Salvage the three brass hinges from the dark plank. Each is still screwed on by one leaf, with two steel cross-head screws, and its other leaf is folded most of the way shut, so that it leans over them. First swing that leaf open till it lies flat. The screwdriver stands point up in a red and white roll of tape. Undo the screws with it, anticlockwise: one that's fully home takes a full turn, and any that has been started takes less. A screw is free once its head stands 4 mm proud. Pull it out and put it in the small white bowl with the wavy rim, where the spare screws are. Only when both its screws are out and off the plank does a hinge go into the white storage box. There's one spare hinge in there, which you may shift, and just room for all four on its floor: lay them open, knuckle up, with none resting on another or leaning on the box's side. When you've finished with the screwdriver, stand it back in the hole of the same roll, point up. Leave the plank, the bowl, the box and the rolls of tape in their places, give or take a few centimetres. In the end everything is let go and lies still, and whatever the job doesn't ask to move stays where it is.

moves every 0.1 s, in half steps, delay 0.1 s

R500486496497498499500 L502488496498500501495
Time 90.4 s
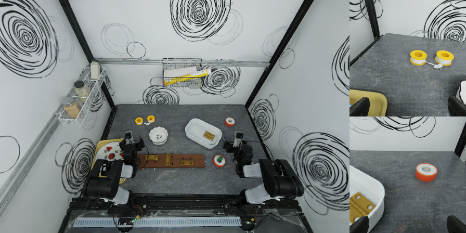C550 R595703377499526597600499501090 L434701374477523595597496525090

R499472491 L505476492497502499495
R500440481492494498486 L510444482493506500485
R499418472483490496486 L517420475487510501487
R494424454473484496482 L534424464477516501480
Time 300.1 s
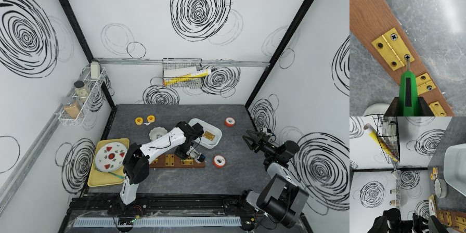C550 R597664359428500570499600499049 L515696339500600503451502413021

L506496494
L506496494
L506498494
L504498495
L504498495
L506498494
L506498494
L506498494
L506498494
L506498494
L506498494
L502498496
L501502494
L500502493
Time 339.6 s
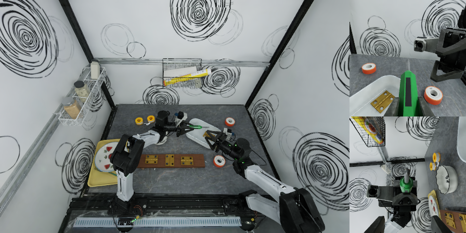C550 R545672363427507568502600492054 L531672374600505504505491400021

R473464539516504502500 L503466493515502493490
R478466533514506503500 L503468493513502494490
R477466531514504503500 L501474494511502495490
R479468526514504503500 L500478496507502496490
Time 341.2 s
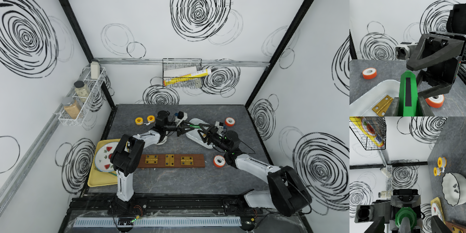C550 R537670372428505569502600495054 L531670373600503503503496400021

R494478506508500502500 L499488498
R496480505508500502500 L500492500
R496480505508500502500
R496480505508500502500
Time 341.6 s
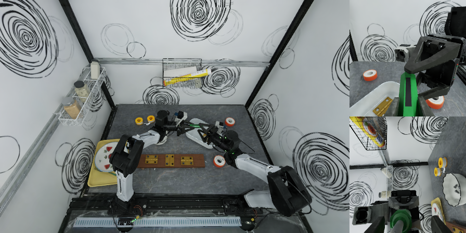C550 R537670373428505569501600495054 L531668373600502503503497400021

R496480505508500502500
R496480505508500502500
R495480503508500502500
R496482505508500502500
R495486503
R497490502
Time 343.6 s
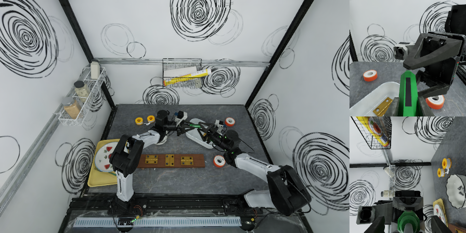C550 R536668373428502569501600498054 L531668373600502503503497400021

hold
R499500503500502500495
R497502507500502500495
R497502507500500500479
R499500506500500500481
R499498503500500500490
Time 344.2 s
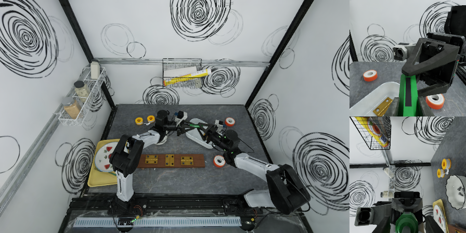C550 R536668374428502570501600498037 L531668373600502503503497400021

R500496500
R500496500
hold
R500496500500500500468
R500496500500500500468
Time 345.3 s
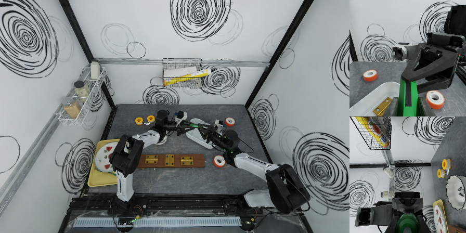C550 R536668374428502570501600498021 L531668373600502503503497400033

hold
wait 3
L478502500
L457502499
L431504497
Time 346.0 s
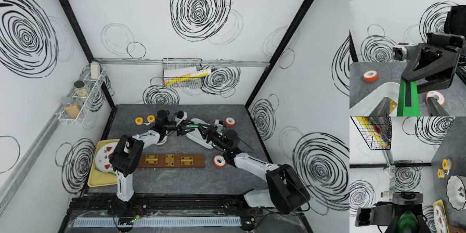C550 R536668374428502570501600498021 L531668373600502503503498400044

L409504495
L398498489
L427492483
R505500497501500494490 L432498475498502504500
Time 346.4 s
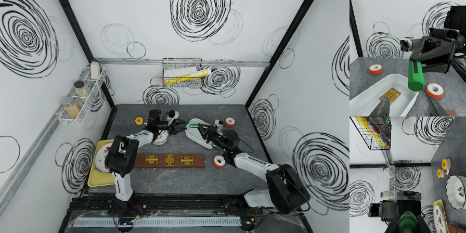C550 R536668374428502570501600498021 L518669376600502506506496400044

R510502494501500490490 L427508471494498509500
R510500494501500490490 L441514471492500510500
R525500487501500480490 L444524472484490515500
R535506480501498468490 L456542469474484522500
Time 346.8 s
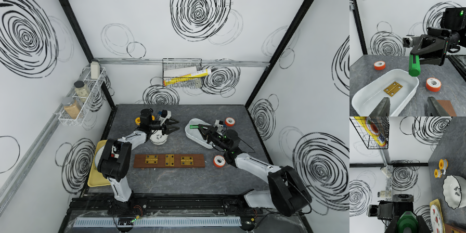C550 R536668373428505570505600498021 L508667374600504509509496400044

R548512474502498458490 L453554464463476528494
R550520470500498452490 L451558468461470532494
R549534466497496447490 L444566472458466534493
R549544466492496443490 L446574471456466535500
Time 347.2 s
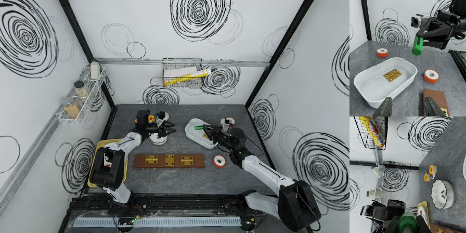C550 R543666370432514571523597502021 L503669370597516517520487403038

R553546464492496443490 L444578469454466536495
R552546462492494443490 L443578467454466536500
R553546461492496443490 L442574466454466536500
R554544463490496444490 L443572463456466535500
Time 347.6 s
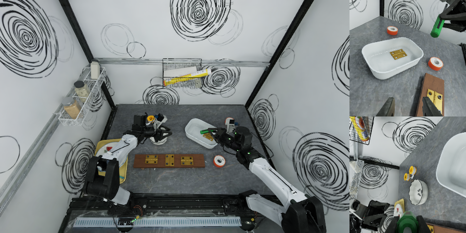C550 R551668366437532571547588502021 L497676368589535528538476411033

R553546464491498446490 L443574463456466535494
R554548465493500445490 L446574464456466535494
R551556465493500445490 L446578464456466535495
R547560465495500444490 L445578462455464534500
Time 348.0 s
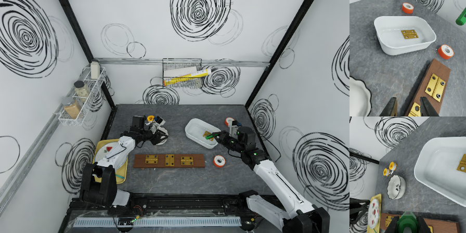C550 R557672361446548570568573502021 L490683365577554534555470422027

R543560467496500446490 L446574461456464535500
R542560466498500444490 L447572458456464535500
R542564466498502444490 L450570456456464535500
R544570465495502444490 L450568456456466535500
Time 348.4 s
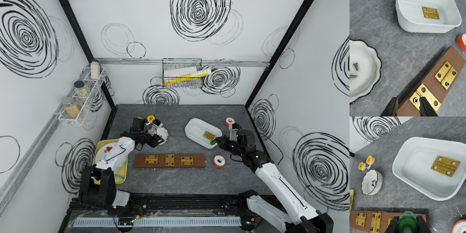C550 R563677357460559570584553504021 L483692363561571535572469438026

R547580462492504443490 L449564457458464534500
R550580463492504443490 L446560461460464533500
R551578465494506442490 L447558463461464535500
R553574464495506441490 L448558464459464536500
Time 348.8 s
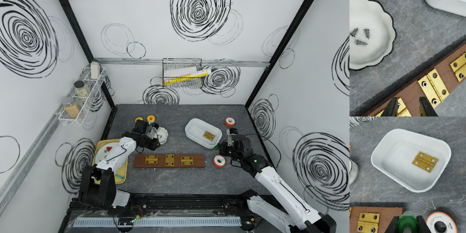C550 R567685352475567570595530505021 L476699358543585531585472456026

R549576469495506448490 L448560464459464536500
R549578473496508453490 L447560463457464537500
R540580481496508467490 L448556460460466533500
R530574488498508478490 L452546462463468531500
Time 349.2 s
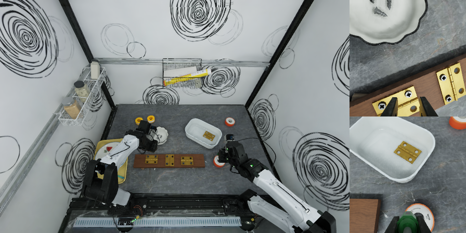C550 R571694347491571570600507505021 L470707356525594521595481474026

R521560496500506488490 L457536463470474527500
R513542501503506493490 L463530464472478523500
R508532502 L466528465474480522500
R507528500 L468526466475482521500
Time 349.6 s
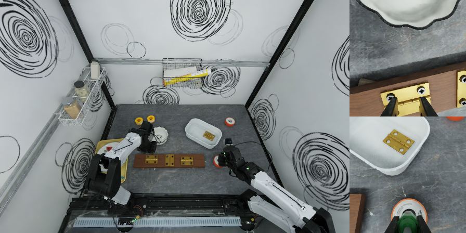C550 R574701346497572569600501504021 L466711353513598513599489488026

R507528500 L469524467476484518500
R508528497 L472522468478486517500
R508528497 L473520470479488516500
R508526495 L472520468478488517500
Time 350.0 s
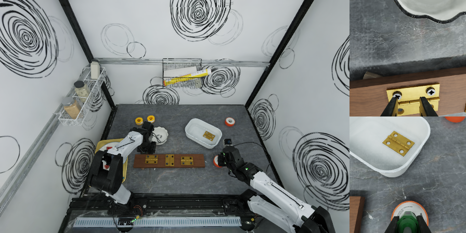C550 R573702347497571571600501504021 L463714352506600507600494495026

R508524495496502498490 L472518468479488516500
R510524494495502496490 L478514469482492512500
R510524494495504496490 L482510471485494510500
R509524492495504496490 L484508472487496509500
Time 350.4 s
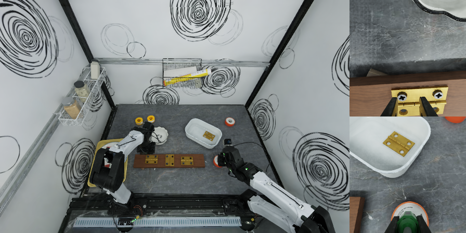C550 R573702347497571571600500504021 L462715351502600504600498500026

R509524492494504499490 L485508474487496509500
R509522492496504498490 L487508475485498507500
R509522492496504498490 L487508475485498507500
R509522492496504498490 L487508475487498506500
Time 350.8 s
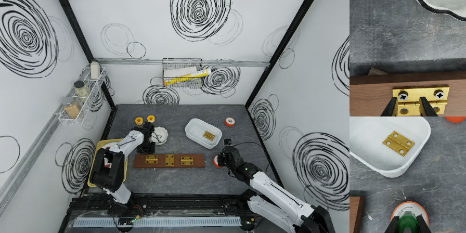C550 R573702347497571571600500504021 L461715351502600504600498501026

R509522492496504498490 L485508474487498506500
R509522492496504498490 L487508473487498506500
R508520495 L487508473487500506500
R505512497 L487508473487498506500
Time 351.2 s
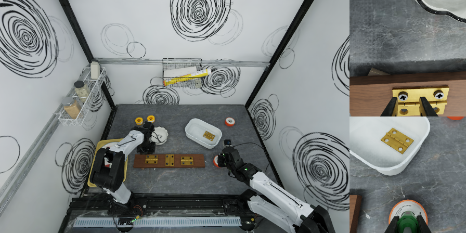C550 R574704347498572570600499504021 L461715351502600504600498501026

R503504501 L485508474487498506500
L485508474487500506500
L487508473487500506500
L487508473487498506500
L487508473487498506500
L485508474487498506500
L485508474487498506500
L487508473487498506500
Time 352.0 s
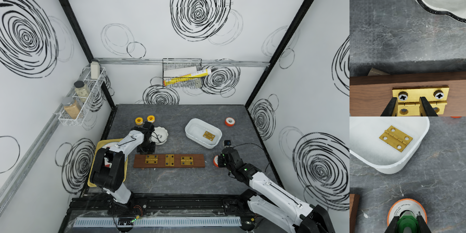C550 R574705346499572570600499503021 L461715351502600504600498501026

L487508473487500506500
L485508474487500506500
L485510474487498506500
L487508473487498506500
L487508473487498506500
L485508474487498506500
R500506496 L487508473487500506500
R500512493 L487508473487500506500
R501514490 L485508474487498506500
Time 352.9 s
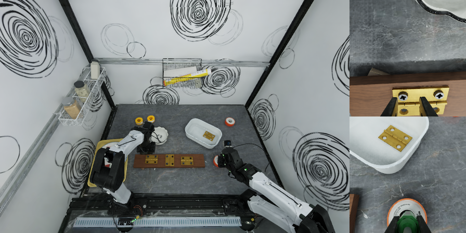C550 R575706346499572569600499502021 L461715351502600504600498501026

R497506492 L485508474487498506500
R494504499 L487508473487498506500
R496504500 L487508473487500506500
R497510502 L485508474487500506500
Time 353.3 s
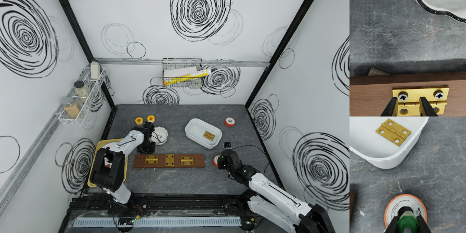C550 R575708345500573569600498502021 L461715351502600504600498501026

R496512500 L485508474487498506500
R496514500 L487508473487498506500
R496516500 L487508473487498506500
R497510502 L485508474487498506500
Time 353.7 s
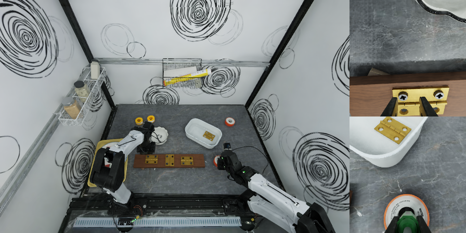C550 R575711345500572569600499502021 L461715351502600504600498501026

R495508503 L485508474487500506500
R495508503 L487508473487500506500
R496514500 L487508473487498506500
R496510500 L485508474487498506500
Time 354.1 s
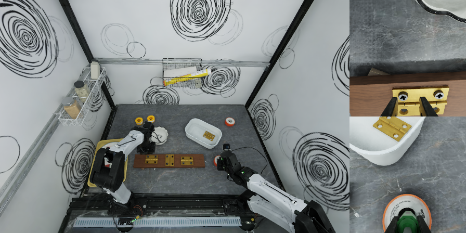C550 R575713345500572569600499502021 L461715351502600504600498501026

R496508500 L485510474487498506500
R495508503 L487508473487500506500
R495512503 L487508473487500506500
R496512500 L485508474487498506500
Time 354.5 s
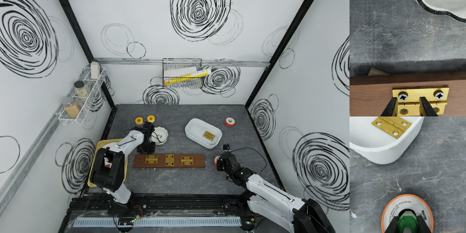C550 R575714345500572570600499502021 L461715351502600504600498501026

R498518497 L487508473487498506500
R497524492 L487508473487498506500
R498530489494496499490 L485508474487498506500
R500500500500500500490 L485510474487500506500
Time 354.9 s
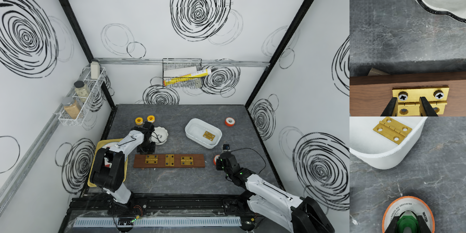C550 R575714347499569573600500501021 L461715351502600504600498501026

R500500500 L487508473487500506500
L487508473487500506500
R501506497 L487508473487498506500
R500506496 L485508474487498506500
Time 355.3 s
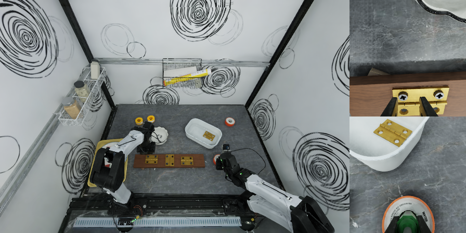C550 R574714347499568573600501501021 L461715351502600504600498501026

R500506496 L485508474487498506500
R498506494 L482508469487500506500
R498506494 L477508465487500506500
R498506494 L478508466487500506500
R501506494 L482510464487500506500
R501506494 L482510464487500506500
R501506494 L482510464487500506500
R501506494 L482510464487500506500
R501506494 L482510464487500506500
R500506496 L482506469487500506500
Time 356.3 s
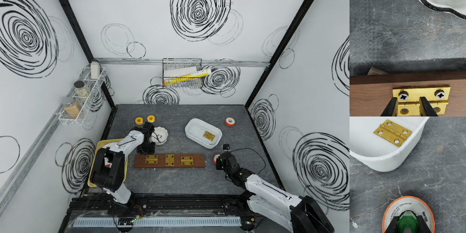C550 R574714347499568574600501501021 L461716350501600502600499501026

R498506494 L487500480492500505500
R498504494 L491498489
R500504496 L494498494
R501506494 L496498498
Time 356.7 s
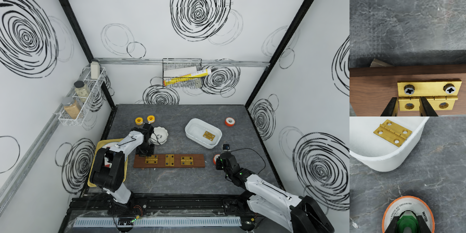C550 R574714347499568574600501501021 L459717347499600498600501501026

R500506496 L498498497
R498506494 L498498497
R498506494 L498498497
R500504496 L498498497
R501504494 L498498497
R501504494 L498498497
R501506494
R500506496
R498506494
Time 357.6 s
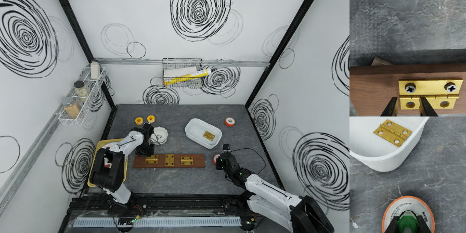C550 R574714347499568573600501501021 L459716347498600498600502500026

R498506494
R500504496
R501506494
R501506494
R500506496
R498506494 L502502506
R498504494 L501506513
R500504496 L501506513
R501506494 L503508512
R501506494 L503512512
R498506494 L503518512
R498506494 L503524512
R498506494 L502528511
R501506494 L503530508500500500495
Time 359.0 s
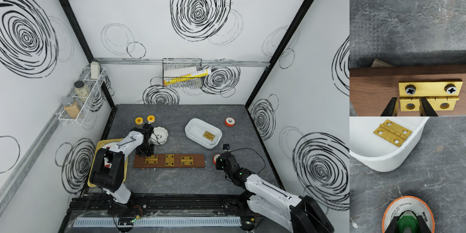C550 R574714347499568573600501501021 L459717347499600498600501501026

R501506494 L503526508500500500495
R501504494 L502520511500500500495
R501504494 L502516511500500500495
R501504494 L502514511498500501495
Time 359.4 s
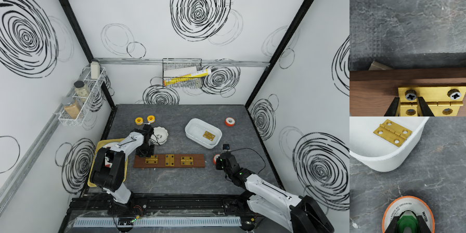C550 R574714347499568573600501501021 L459719347499600499600501501020

R500506493 L503514508498500501495
R498506494 L503514508497500499495
R498506494 L500514507498500501495
R501506494 L500514507498500501495
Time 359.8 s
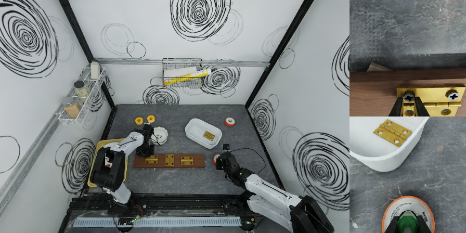C550 R574714347499568573600501501021 L460719347500600499600500501013

R501506494 L497514507498500504495
R501506494 L498514508498500504495
R498506494 L497514507498500504495
R498504494 L499510506498482501495
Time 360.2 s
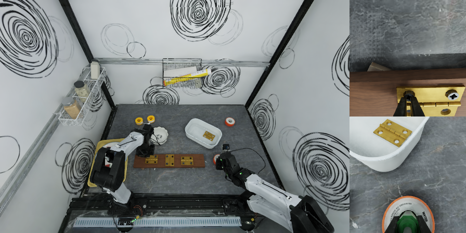C550 R574714347499568573600501501021 L459719348499600499600501501005

R498504494 L502504506498466501500
R501506494 L503502505497452499500
R501506494 L503500505497444499500
R501506494 L503498505497440499500
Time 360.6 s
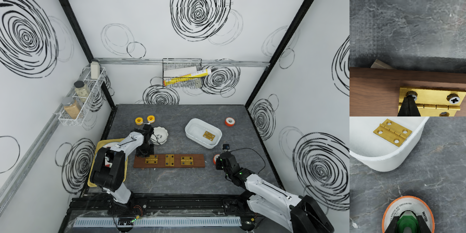C550 R574714347499568573600500501021 L459719347498600499599502514000

R498504494 L504494507497438499500
R498504494 L504492507499436498500
R498506494 L505490511499436498500
R501504494 L506486513502436499500
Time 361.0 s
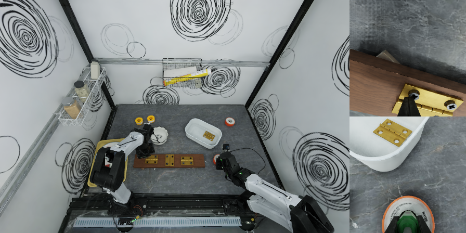C550 R574714347499568573600500501021 L458719346498600497591503541000

R501504494 L506482513502436499500
R501504494 L505478511502436499500
R500506496 L506472510502436499500
R498506494 L506476510502454499500
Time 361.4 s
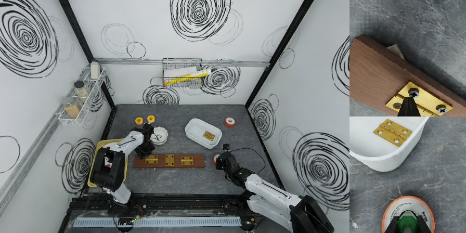C550 R574714347499568573600500501021 L458717347499600497575503566000

R498506494 L506480510502470499500
R500504496 L505486508502484499500
R501504494 L505488508502492499500
R501504494 L506488510
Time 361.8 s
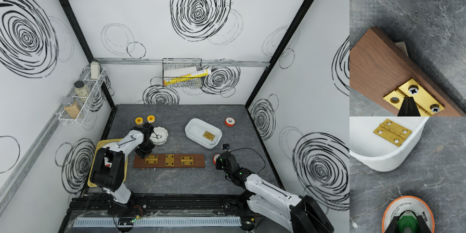C550 R574714347499568573600500501021 L458716346499600496564504576000

R498504494 L506488510
R500504496 L506488510
R500504496 L508488512
R500506496 L508488512
R498506494 L506488513
R498504494 L506488513
R500504496 L508488512
R500504496 L506488510
R500504496 L506490510
R498504494 L506490510
R498506494 L506490510
R500504496 L506490510
R501504494 L506490510
R500504496 L506490510
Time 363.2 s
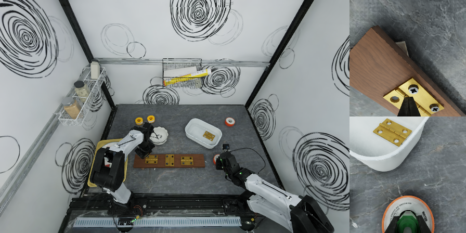C550 R574714347499568573600500501021 L458715347499600496564504577000

R498506494 L504494507
R500504496
R500504496
R500504496
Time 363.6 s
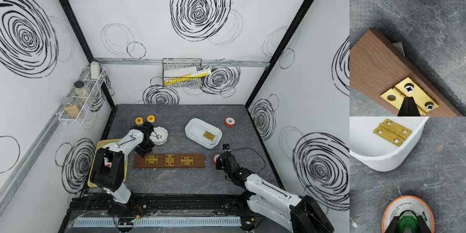C550 R574714347499568573600500501021 L459714348499600497563503578000

R498506494
R498504494
R500504496 L500500500499500498525
R500506496 L501500502499500498525
R500504496 L501500502499500498516
R498506494
R500504496
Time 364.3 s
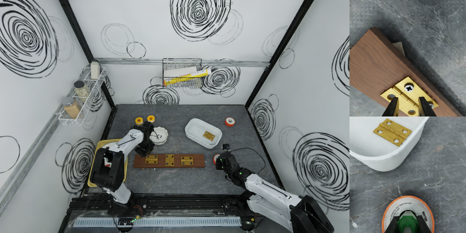C550 R574714347499568573600500501021 L459714348499600497563503578024

R500504496 L503502498
R500504496 L502504499500518500500
R500504496 L502506499500534500500
R500504496 L502508499500548500500
R500504496 L500508500500556500500
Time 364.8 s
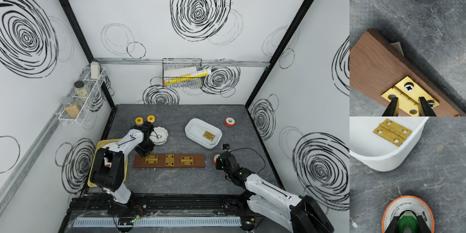C550 R574714347499568573600500501021 L459714348499600497568502573024

R498504494 L500510500500560500500
R498504494 L500512500500562500500
R500504496 L500512500500564500500
R500504496 L500514500500564500500
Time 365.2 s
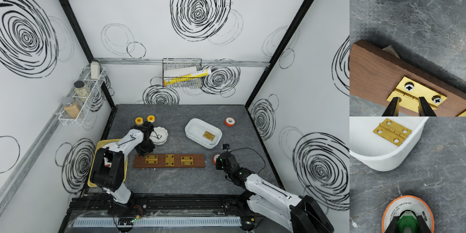C550 R574714347500569573600500501021 L459714348499600497585502552024

R500504496 L502516499500564500500
R500504496 L502518499500564500500
R500504496 L501518497500564500500
R500504496 L498520497498564501500
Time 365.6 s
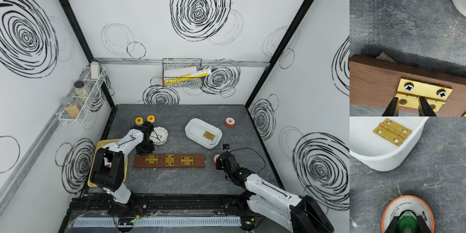C550 R574714347500569573600500501021 L459714349499600498597502525024

R500504496 L500520496498548501500
R500504496 L500518496497530499500
R500504496 L500518496497516499500
R500504496 L500518496497510499500
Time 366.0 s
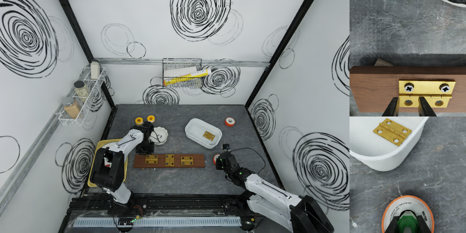C550 R574714347500569573600500501021 L459714349499600499600501505024

R500504496 L500518496498506501500
R498504494 L500518496
R498504494 L500518496
R500506496 L500518496
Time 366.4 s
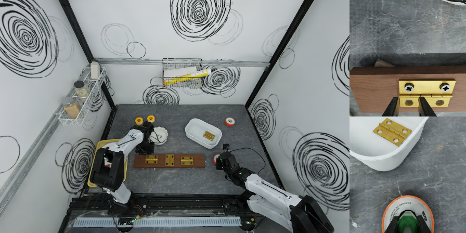C550 R575714347500569573600500501021 L459714349499600499600501503024

R500504496 L498518497
R500504496 L498516497
R498504497 L499510498
R500504496 L500508500
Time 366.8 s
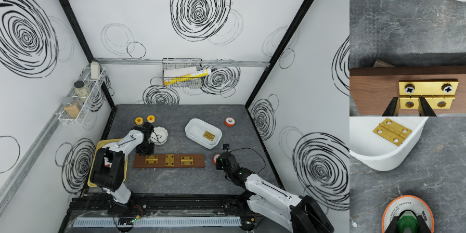C550 R575714347500569573600500501021 L459715349498600499600502502024

R498504497 L499508498
R498504497 L499508498
R498504497 L499508498
R498504497 L499508498
R498504497 L499508498
R500504496 L499508498
R500504496 L500506500
